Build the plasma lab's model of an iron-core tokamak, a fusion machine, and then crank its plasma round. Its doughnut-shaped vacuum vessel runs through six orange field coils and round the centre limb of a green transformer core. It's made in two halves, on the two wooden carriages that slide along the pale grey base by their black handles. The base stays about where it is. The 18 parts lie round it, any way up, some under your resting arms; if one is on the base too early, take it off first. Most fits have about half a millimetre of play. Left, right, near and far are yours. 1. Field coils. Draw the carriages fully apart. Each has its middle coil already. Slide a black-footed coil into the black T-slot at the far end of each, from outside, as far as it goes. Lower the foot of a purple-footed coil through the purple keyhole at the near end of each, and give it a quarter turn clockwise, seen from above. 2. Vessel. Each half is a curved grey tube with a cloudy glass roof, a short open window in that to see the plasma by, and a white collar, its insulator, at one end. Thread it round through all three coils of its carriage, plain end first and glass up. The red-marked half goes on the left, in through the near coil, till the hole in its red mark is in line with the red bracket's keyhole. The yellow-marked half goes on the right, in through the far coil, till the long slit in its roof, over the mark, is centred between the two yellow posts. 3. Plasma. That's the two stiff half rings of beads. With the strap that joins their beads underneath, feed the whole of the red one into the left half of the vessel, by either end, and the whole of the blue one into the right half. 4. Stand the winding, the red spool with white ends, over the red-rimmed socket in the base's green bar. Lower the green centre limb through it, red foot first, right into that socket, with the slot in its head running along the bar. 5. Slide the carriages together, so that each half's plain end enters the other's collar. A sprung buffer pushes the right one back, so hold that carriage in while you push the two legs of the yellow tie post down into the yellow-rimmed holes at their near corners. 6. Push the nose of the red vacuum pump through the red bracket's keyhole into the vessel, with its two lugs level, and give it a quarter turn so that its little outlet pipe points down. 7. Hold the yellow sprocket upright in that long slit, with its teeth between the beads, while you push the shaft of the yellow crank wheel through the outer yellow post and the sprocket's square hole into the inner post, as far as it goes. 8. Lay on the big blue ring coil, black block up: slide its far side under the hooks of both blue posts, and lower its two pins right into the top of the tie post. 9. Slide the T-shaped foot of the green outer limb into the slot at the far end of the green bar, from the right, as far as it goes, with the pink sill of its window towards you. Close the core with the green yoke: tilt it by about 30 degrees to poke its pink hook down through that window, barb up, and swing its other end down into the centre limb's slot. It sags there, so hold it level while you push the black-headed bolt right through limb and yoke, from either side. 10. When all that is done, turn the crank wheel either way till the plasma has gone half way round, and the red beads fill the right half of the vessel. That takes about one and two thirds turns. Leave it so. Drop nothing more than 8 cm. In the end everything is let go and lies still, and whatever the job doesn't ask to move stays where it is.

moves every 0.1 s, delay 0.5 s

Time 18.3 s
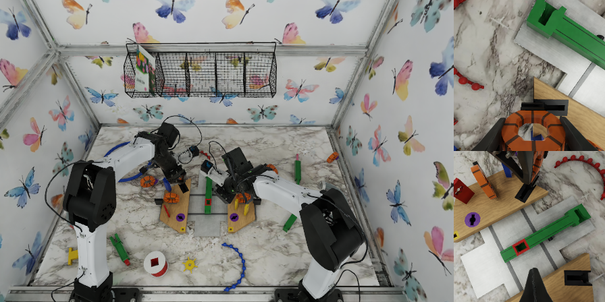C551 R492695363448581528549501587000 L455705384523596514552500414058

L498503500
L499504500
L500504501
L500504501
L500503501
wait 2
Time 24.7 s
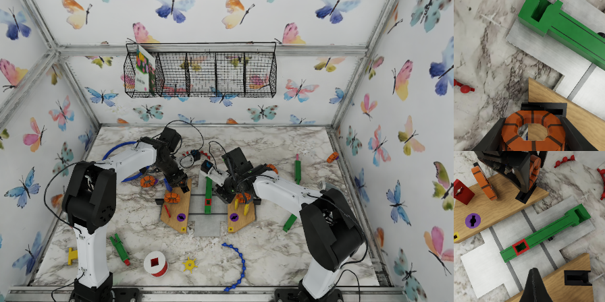C551 R492695363448581528549501587000 L456708382522596516552502415058

L506500497502500501490
L505500497504500502490
L504500498502500500490
L503500500501499499490
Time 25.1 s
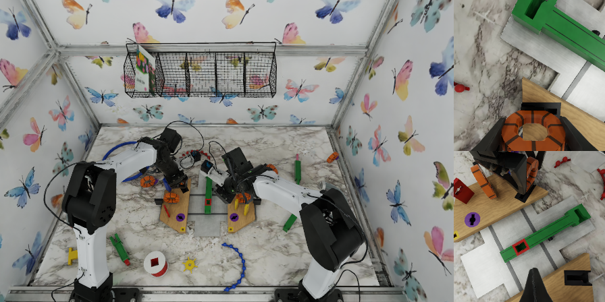C551 R492695363448581528549501587000 L456708381523596513552500414058

L501500503499499498490
L503500502498499497490
L504500501500499498490
L505499500501499499490
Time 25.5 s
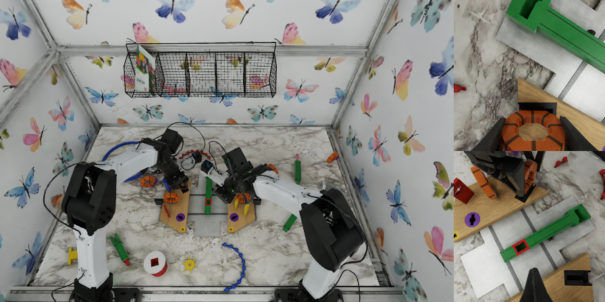C551 R492695363448581528549501587000 L457708379522597513551500414058

L505500499503499500490
L505500499504499501490
L504500499503499500490
L503500500501499499490
L502500502499499498490
L502499502498499497490
L504499500499500498490
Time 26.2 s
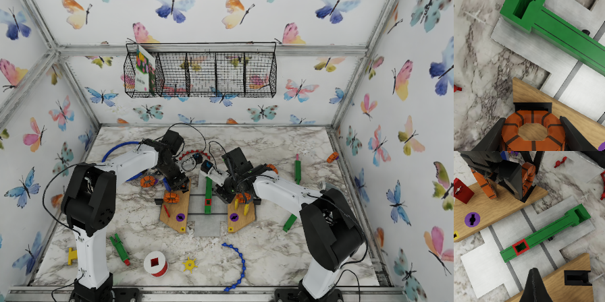C551 R492695363448581528549501587000 L458708378523596513551500414058

L506499498501500499490
L506499498
L504500499
L503499500
L504499499
L504500500
L503500500
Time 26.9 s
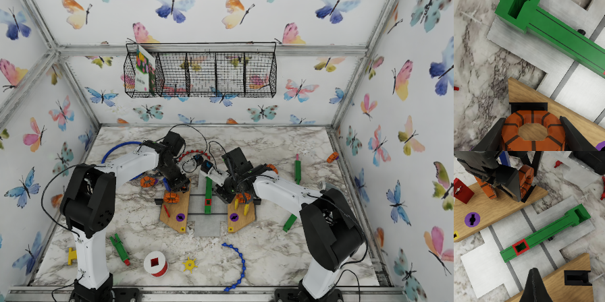C551 R492695363448581528549501587000 L458708377522597514551500414058

L504499500
L503499500
L503500500
L503500500
L503499500
L503499500
L503499500
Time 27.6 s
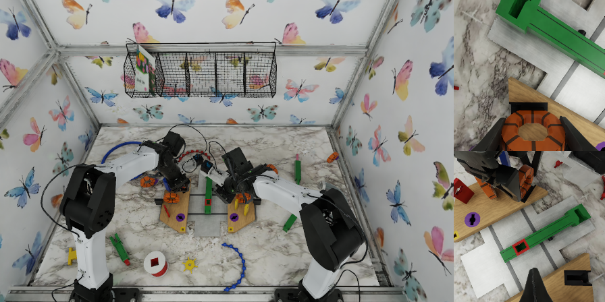C551 R492695363448581528549501587000 L458708377522597514552501414058

L503499500
L503499500
L503499500
L503499500
L503499500
L503499500
L502500500
L502500500
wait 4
L501500500500500499522
L500499500500500500522
L500500500500500500519
L496497509504499501500
L496497510504499501500
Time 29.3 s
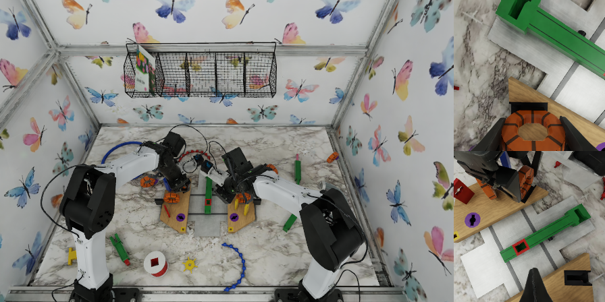C551 R492695363448581528549501587000 L459708377522596515552501415058

L496497510504499501500
L496497510504499501500
L496497510504499501500
L496497510504499501500
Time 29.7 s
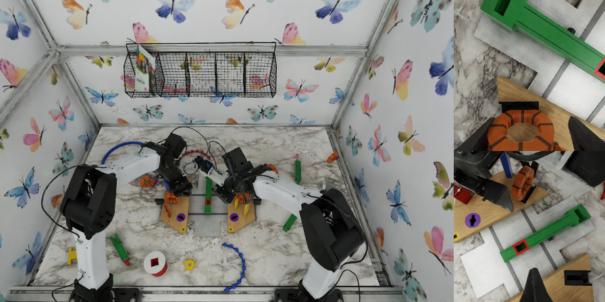C551 R492695363448581528549501587000 L460709375523597511551498414079

L497497509504499501500
L498497508503500501500
L498497507503500501500
L499497507503500501500
L499497507503500500500
L500497506
L500498505
L500499504
L500499503
L499499501
hold
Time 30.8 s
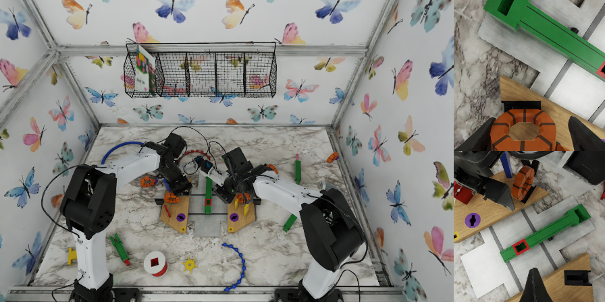C551 R492695363448581528549501587000 L459709375522597512551499414079

hold
hold
hold
hold
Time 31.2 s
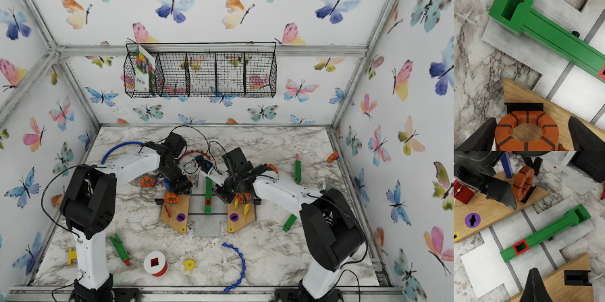C551 R492695363448581528549501587000 L460708376522597514551500414079

R505499505500501500534 L500498499
R510497509500502500534 L499497499
R520494518500504500523 L498492498
R528491525500506500500 L497488497
R525489523501505500500 L497489497
R524487522501504501500 L495485496
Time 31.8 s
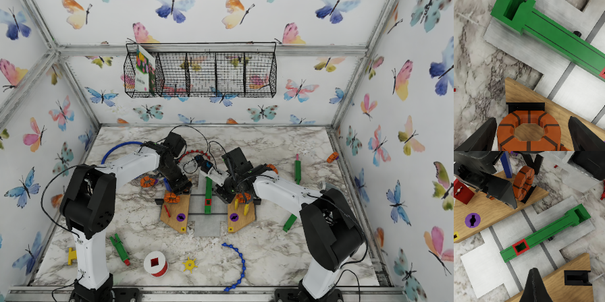C551 R492695363448581528549501587005 L459708377522597514551500414079

R526488520500503501500 L493483496499499500500
R529487522500503502500 L491481495
R533487523500504502500 L485476494499496500500
R534490521500504502500 L479474493499493500500
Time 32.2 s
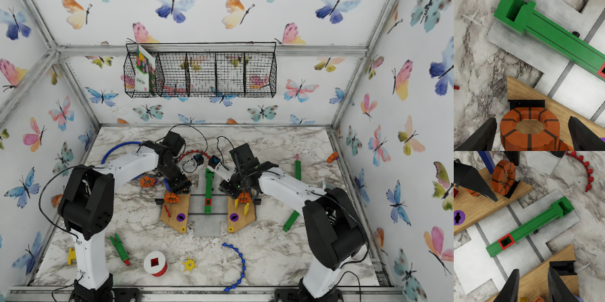C551 R501694370452581533556500583033 L459706377523596515551501414079

R531493518499503502500 L475475492498492500500
R531498517499502502500 L469476491498489499500
R531501517499502502500 L466478490498487499500
R532505516499503502500 L463479488498486498500
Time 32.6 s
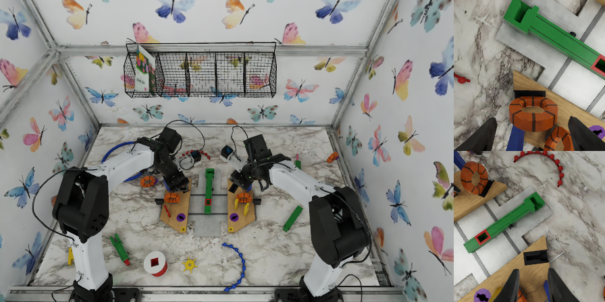C551 R511691378454581537562499579033 L456700377523596516553502415079

R533508515499503502500 L463482483497485498500
R534509514500503502500 L463486480496485498500
R534510515501503502500 L465488478496484498500
R533510514501503503500 L466488476496484498500
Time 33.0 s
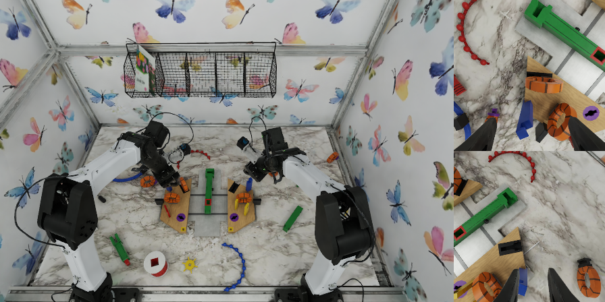C551 R523689384457580541567499574033 L447690377522595522560504420079

R532512512502502503500 L466488475496484497500
R531513511502502503500 L466489475497484497500
R523514509501501503500 L467490472497483497500
R516516508501500503500 L469492470497483496500
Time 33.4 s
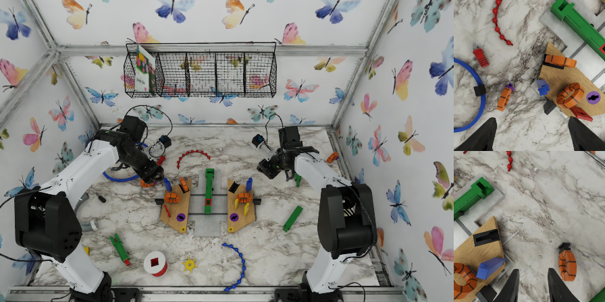C551 R537692388460581543573499569033 L434681374521594528572505431079

R510516507500499503500 L472492470496483496500
R503515506 L473493469497483496500
R498514506 L475496468497483496500
R495512506 L477498467496484496500
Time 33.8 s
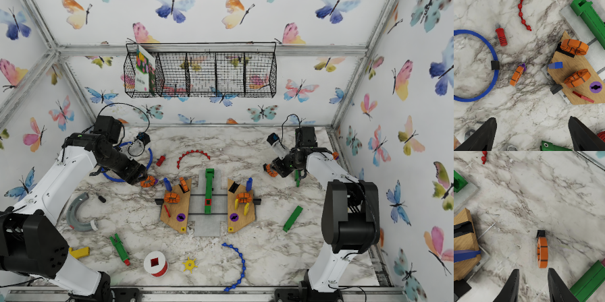C551 R549695392462580547577499564033 L422674368517592534583505444079

R494509505 L486502477496489496500
R495507503 L490504480496490496500
R495506503 L493507482495491496500
R495506502 L493507481496491496500
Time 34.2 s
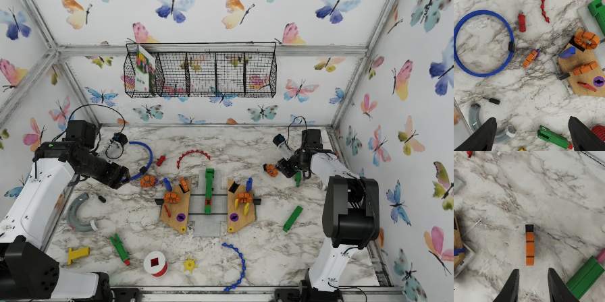C551 R552699393463580547578499563033 L411668359512591540591505460079

R495506502 L494504483497492496500
R495506501 L495505485497493496500
R495506501 L497506488496494496500
R495506501 L498508490496495496500
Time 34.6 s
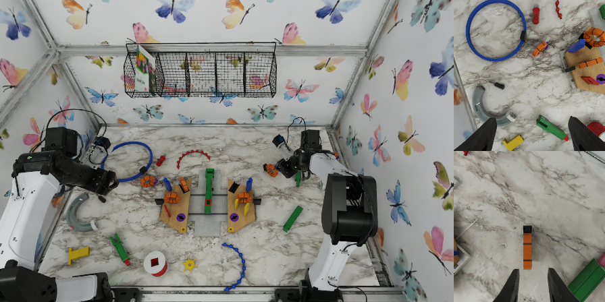C551 R552700395463579548578499563033 L405666353509590542596504471079

R495506501 L499509490496495496500
R495505500 L499508490496495496500
R497502500 L499507490496495496500
R498499500 L500507493496496496500
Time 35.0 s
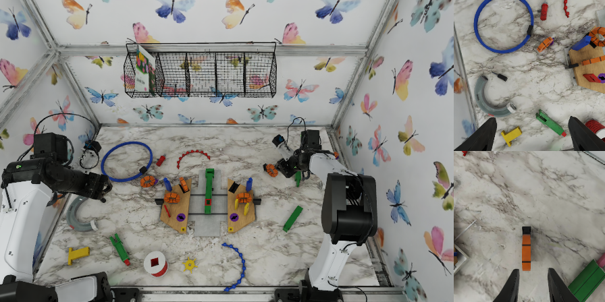C551 R552701395463579548578498563033 L402664349506589545597504478079

L502509495496497497500
L503509497496498497500
L503509498496499497500
L503509498496499497500
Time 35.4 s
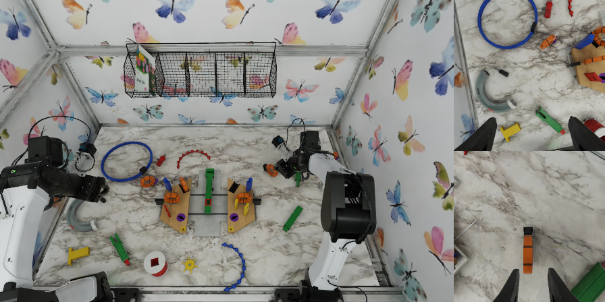C551 R551702395461579547577500564033 L401663346505589545598504482079

L503509498496499497500
L503508499497499497500
L503506500497500498500
L502504501
